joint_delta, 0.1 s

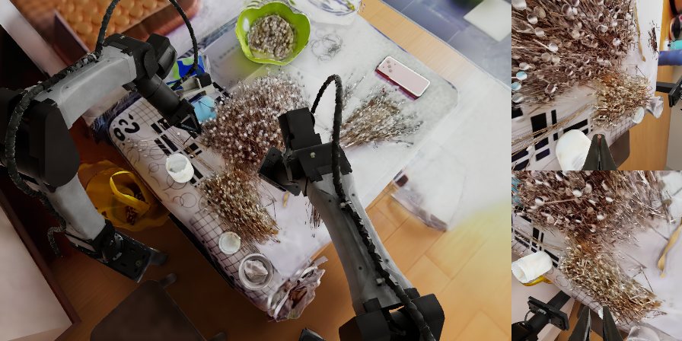R joints 40 112 98 -57 -17 43, 310 17 139, 4 42 -91, 0 -91 -42, 13. L joints 4 109 87 -72 39 27, 346 230 128, -2 -63 -78, -36 -72 59, 1. Camera 95 -54 786, 31 15 -94, 43 -90 0

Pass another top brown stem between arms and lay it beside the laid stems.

R479463456442539449499 L528489475532393608499
